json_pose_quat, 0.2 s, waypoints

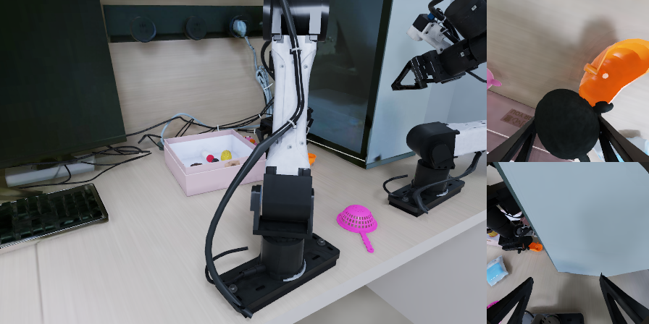R 111 -253 230, 83 -2 -55, 0 -100 3, 92. L 297 -39 40, 13 4 -99, -97 -21 -14, 75. Camera -304 495 377, 75 -53 -41, -58 -82 0
{"right": {"position": [0.111, -0.253, 0.230], "rotation": [0.014, 0.881, 0.007, 0.474], "gripper": 0.092}, "left": {"position": [0.297, -0.039, 0.040], "rotation": [0.058, -0.778, 0.624, -0.037], "gripper": 0.075}}

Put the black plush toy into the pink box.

{"left": {"position": [0.296, -0.038, 0.038], "rotation": [0.058, -0.778, 0.625, -0.031], "gripper": 0.035}}
